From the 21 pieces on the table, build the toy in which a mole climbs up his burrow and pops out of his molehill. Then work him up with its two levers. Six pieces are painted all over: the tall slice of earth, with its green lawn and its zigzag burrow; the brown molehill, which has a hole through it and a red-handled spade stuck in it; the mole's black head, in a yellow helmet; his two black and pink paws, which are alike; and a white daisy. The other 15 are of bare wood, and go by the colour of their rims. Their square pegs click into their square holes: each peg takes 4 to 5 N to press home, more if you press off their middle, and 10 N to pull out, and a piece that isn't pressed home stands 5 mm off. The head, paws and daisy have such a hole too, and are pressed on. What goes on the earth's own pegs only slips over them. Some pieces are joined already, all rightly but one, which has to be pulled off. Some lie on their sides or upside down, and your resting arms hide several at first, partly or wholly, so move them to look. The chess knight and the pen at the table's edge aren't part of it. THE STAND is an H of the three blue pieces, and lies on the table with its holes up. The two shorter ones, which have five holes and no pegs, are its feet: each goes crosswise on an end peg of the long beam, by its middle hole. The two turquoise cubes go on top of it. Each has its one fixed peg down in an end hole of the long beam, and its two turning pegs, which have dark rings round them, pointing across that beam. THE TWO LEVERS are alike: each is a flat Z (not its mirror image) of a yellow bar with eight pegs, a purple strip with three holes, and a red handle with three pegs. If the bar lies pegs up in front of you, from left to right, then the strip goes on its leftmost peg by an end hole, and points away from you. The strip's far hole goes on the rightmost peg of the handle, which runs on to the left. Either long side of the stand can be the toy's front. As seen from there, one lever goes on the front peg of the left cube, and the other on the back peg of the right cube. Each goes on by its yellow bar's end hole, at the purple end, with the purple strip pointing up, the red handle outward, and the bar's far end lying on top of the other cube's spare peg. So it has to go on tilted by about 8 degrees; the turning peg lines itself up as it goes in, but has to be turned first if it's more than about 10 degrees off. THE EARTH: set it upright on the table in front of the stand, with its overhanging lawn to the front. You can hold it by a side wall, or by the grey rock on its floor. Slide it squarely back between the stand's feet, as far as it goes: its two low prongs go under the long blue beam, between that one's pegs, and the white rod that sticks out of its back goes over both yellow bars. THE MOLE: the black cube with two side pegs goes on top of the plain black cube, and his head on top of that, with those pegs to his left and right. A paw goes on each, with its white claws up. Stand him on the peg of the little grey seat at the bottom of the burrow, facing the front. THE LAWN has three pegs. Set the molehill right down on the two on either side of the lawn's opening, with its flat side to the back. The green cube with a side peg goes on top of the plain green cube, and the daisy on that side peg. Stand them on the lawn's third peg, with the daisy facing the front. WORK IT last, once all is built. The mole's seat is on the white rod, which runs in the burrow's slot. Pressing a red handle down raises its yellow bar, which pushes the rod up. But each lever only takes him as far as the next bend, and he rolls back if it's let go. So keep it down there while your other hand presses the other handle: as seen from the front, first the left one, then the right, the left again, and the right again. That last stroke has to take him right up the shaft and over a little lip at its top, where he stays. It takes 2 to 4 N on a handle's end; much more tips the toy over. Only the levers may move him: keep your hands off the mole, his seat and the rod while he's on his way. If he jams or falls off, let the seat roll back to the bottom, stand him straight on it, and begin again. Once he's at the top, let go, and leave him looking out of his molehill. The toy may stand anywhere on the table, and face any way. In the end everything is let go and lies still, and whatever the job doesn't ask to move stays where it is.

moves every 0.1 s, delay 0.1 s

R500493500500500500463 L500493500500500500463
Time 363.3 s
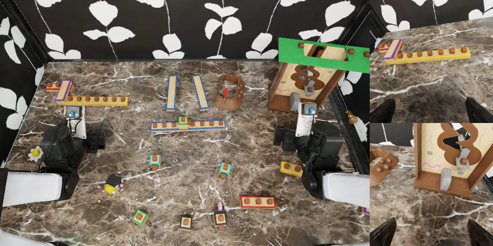C558 R582660344510544589599492493093 L421662345492542590599516502092

R500485500500500500463 L500486500500500500463
R500470500500500500480 L500470500500500500480
R500455501 L500454502
R499446501500500500500 L501444502
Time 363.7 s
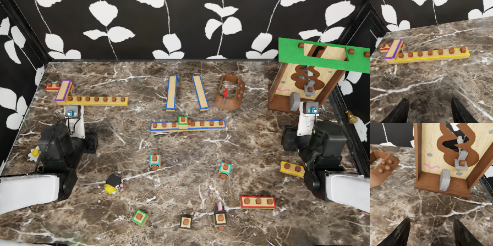C558 R581656343510544589599492493056 L421658344492543590599516501056

R497447497496499501500 L502445498497500499500
R493460491489499502500 L506459491490501497500
R489471486484498504500 L510470487485501496500
R485479481480498505500 L514478483481501494500
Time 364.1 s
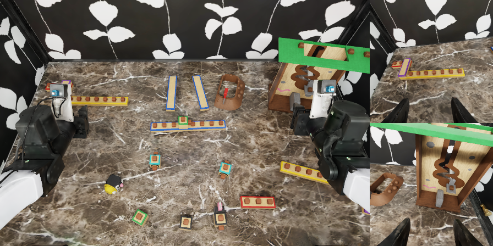C558 R581635344509541591600493493056 L421637345492539592599515502056

R484482478479498505500 L515480480479501494500
R483480476478498505500 L515478477478500493500
R483477474478498505500 L515474475478500493500
R482476472477499505500 L516473473477499493500
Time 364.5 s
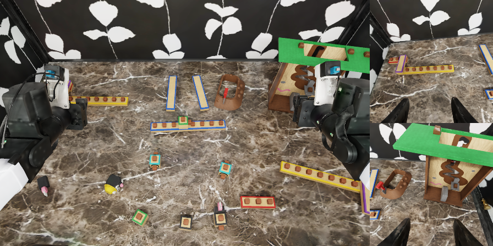C558 R576625341505554584600496497056 L426627343496553585599510498056

R481477471476499504500 L517473472476499494500
R481482470474500504500 L517477471474498495500
R483486469472500503500 L516482469472498496500
R484488468472501502500 L514486467473497497500
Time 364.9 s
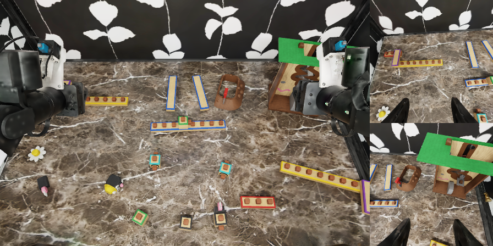C558 R569612337500567575600500500056 L432613339501567575600503495056

R485489467473501501500 L512487466474496498500
R488493468476501500500 L509490468476496499500
R492496469478502499500 L507492471478496500500
R495499472481502498500 L503496474481496501500
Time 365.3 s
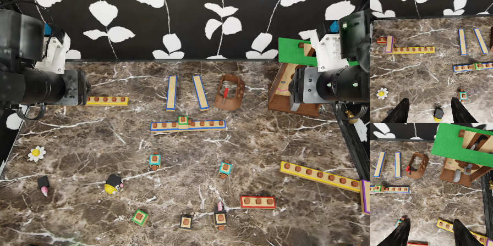C558 R563604332497580560600503502056 L438605333504580560600499495056

R496499476484502497500 L502498476484496502500
R499501481487502497500 L500499480488496502500
R501501484490502498500 L499499484491497502500
R503502488493502498500 L497500488494497502500
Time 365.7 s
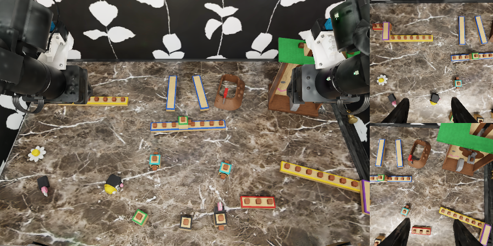C558 R560603328497586550600503501056 L440603329503587549600498497056

R503502490495502498500 L496500491496498502500
R502501493496501498500 L497499494498498502500
R502500495497501498500 L497498496
R502500496 L498498497
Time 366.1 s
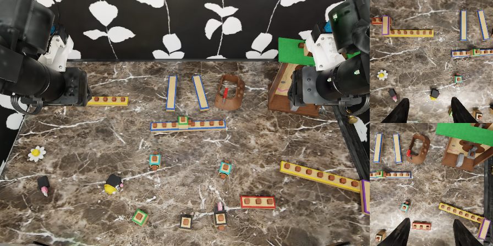C558 R561603326498588547600502500056 L440604327502589546600498498056

R502500496 L498498497
R502500496 L498498497
R502500496 L498498497
R502500496 L498498497
R501500497 L498498497
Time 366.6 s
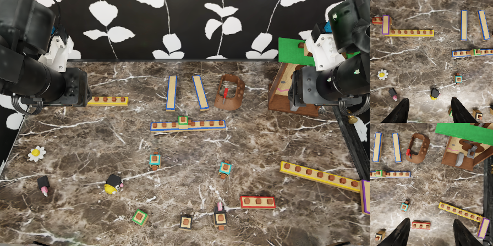C558 R561603326498588547600502500056 L440604327502589546600499499056

R501500498 L498497498
L498497498
L498497498
L498498498
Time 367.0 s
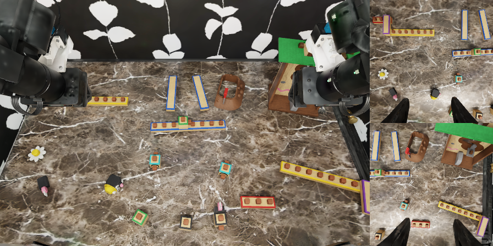C558 R561603325499589546600501500056 L439604327501589546600499499056

L498498498
L503502494498499501500
L508507490497500501500
L517515482495500501500
L521524475493500501500
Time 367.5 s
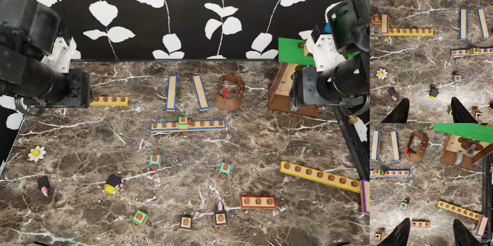C558 R561603325500589546600501500056 L442605326502590545600499498056

L516518478495499501500
L515515479497498501500
L516515479497498501500
L518518477496498501500
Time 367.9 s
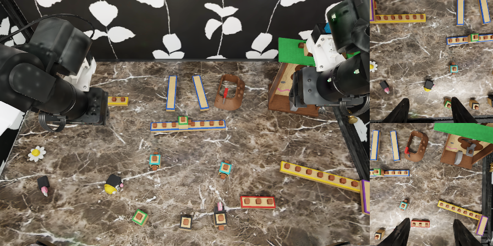C558 R561603325500589546600501500056 L449612319502593537600500495056

L520520477496498500500
L521521477496497500500
L520519478497497500500
L521519478497497500500
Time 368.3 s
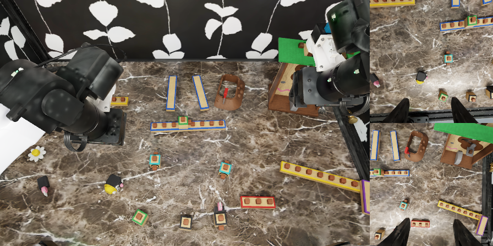C558 R561603325500589546600501500056 L458620311502595530600500492056

L521520478496497500500
L519519479496497500500
L520521478496497501500
L522523478495497501500
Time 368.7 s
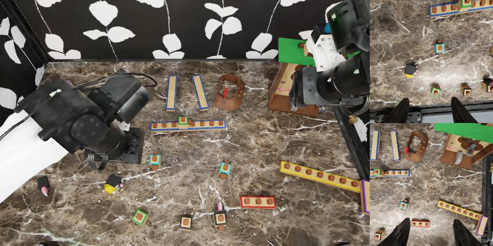C558 R561603325500589546600501500056 L466627303502597525600500491056

L521524478494498501500
L522526479494498501500
L523527477493498501500
L523526477493498501500
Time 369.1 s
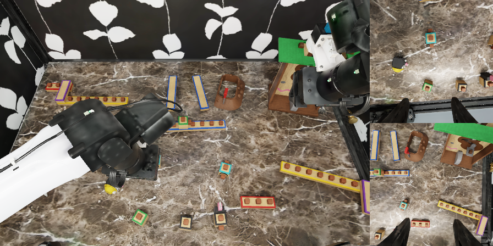C558 R561603325500589546600501500056 L473633296502598521599501490056

L524527476492498501500
L524528475492498501500
L523526475492498501500
L524527474492499501500
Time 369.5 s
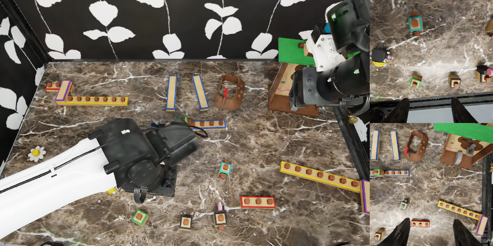C558 R561603325500589546600501500056 L482641289501599515599501488056

L524527474491499501500
L522526474492499501500
L521526474491498502500
L518524476492498502500
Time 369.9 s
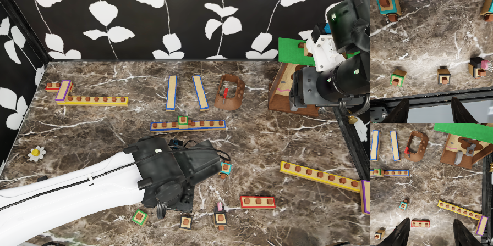C558 R561603325500589546600501500056 L491648282502600508599499486056

L516522479493498502500
L512517483494499501500
L507516487495499501500
L503516490496499502500
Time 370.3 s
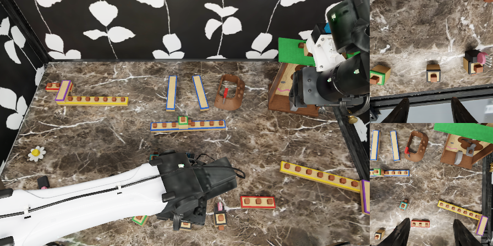C558 R561603325500589546600501500056 L497654277502600503599498486056

L500517492497499503500
L498516492497499503500
L497515492497499503500
L496512493497499503500
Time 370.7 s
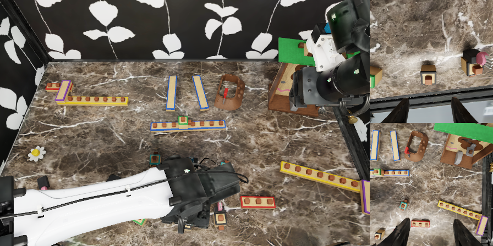C558 R561603325500589546600501500056 L499658275503600502599497487056

L496512494497499503500
L495514495497500503500
L494513495498500504500
L493511495498500504500
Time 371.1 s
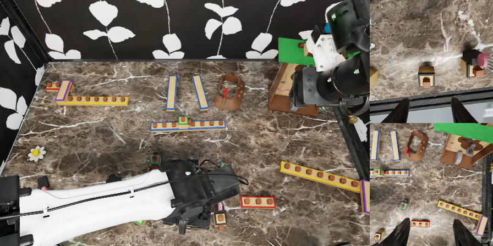C558 R561603325500589546600501500056 L500660275504600502599497487056

L494508495498500504500
L493506495498500504500
L493506495498500504500
L492506495498500504500
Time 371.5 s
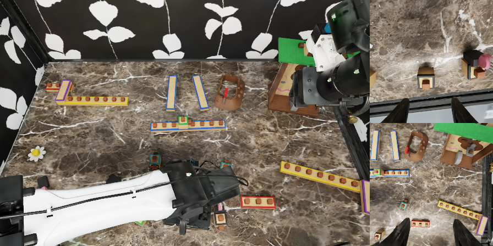C558 R561603325500589546600501500056 L500661275504600502599497487056

L492506495498500504500
L492506495498500504500
L492505495498500504500
L492505495498500504500
L493505495498500504500
L493504496498500504500
L493504496498500504500
L493504496498500504500
L493504496498500503500
L493503496498500503500
L493503496498500503500
L494502497498500503500
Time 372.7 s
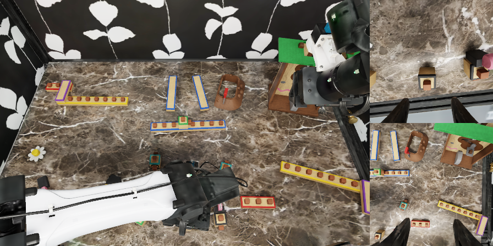C558 R561603325500589546600501500056 L499661275503600501599497487056

L494502497498500503500
L495502497498500503500
L494502497499500503500
L494502497499500503500
L495501497
L494501497499500503500
L495501497
L494501497499499503500
L494501497
L494508497499499503500
L493514497499500503500
L493523496499500503500
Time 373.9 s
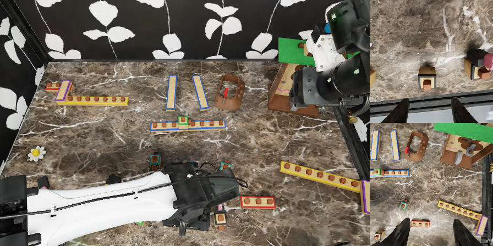C558 R561603325500589546600501500056 L499662274502600501599498487056

L495525497
L499521499
L502517500
L503514501
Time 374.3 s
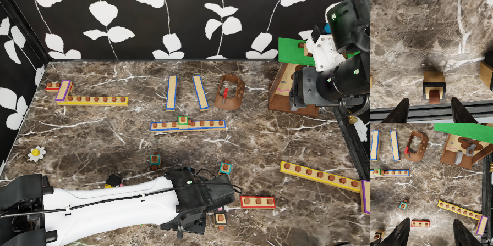C558 R561603325500589546600501500056 L497669273499600499599501487056

L501514500
L500512499
L500510499
L500510499
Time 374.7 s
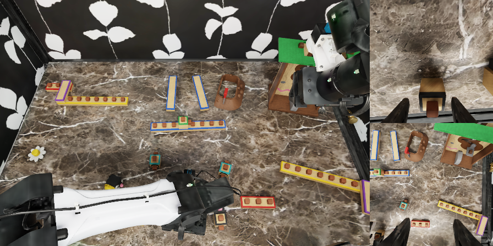C558 R561603325500589546600501500056 L498673274500600500599500487056

L499511499
L498510499
L498508499
L499505499
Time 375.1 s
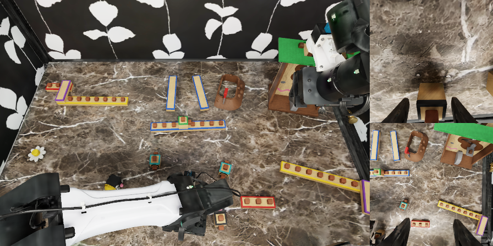C558 R561603325500589546600501500056 L498675274500600500599500487056

L498504499
L498503499
L497503499
L497503499
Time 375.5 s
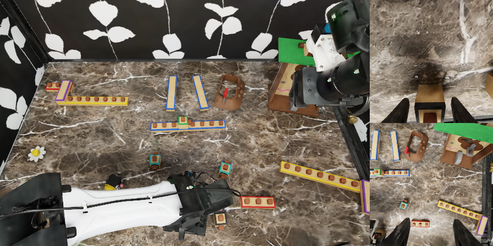C558 R561603325500589546600501500056 L498676274501600500599499487056

L497503499
L497503499
L497502499
L498501499
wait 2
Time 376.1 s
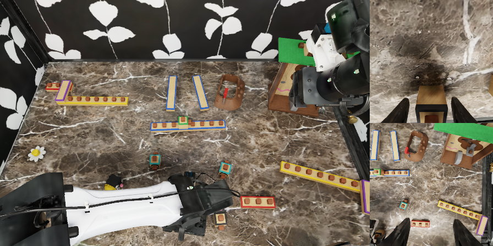C558 R561603325500589546600501500056 L498676274500600500599500487056

R496502498502498501500 L499500499499500500460
R493504496503496503500 L499500500499500500460
R486509491506492505500 L499500499499500500463
R481509486510488508500 L499500500499500500470
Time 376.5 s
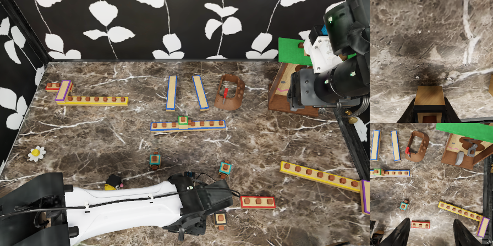C558 R560605325499589546600501501056 L498676273500600500599500487031

R474508483514484510500 L499500500500500500470
R470507485517481512500 L499500500500500500470
R466507488518480513500 L498492500
R465508490519479513500 L499482500
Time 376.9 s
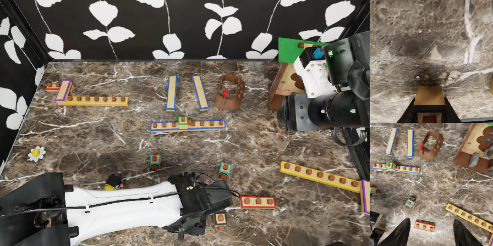C558 R554611318485584553599508515056 L498677273500600500599500487031

R464507490519479514500 L500468503498501497490
R464506490519479514500 L501454506497502494490
R472499495516484511500 L503456507498502493490
R471499494516484511500 L503458514496503487490
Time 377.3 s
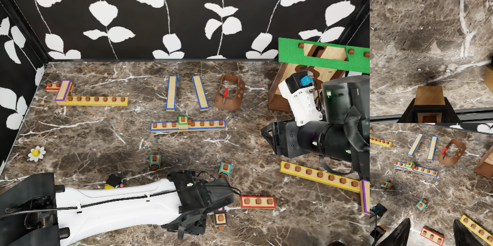C558 R546617313466573559593515534056 L498671273501600498599498486031

R469502492517483512500 L501464519493506484490
R466509486517480513500 L501464524491508479490
R465507484518479513500 L505461525491510476490
R464503486520479514500 L509459522491512473490
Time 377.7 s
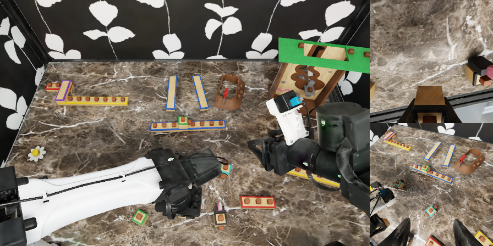C558 R538622309450562561585519550056 L497663280514599491598485487031

R463501485521478515500 L513457521491513471490
R464501484521478515500 L514456521492513470490
R464500484521478515500 L513454521492513470490
R465498484521479515500 L513455520492513470490
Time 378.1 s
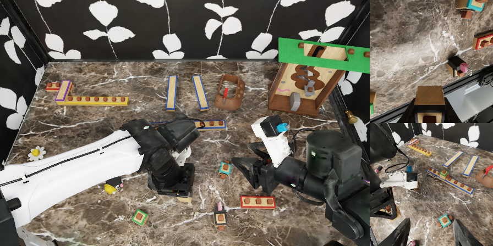C558 R528629303432547557571520568056 L498655289535591480591461484031

R466497483521479516500 L512457520491513470490
R470493487519483514500 L511462518491513472490
R474490491517486512500 L509465514491512474490
R479486496514490510500 L508468509493510478490
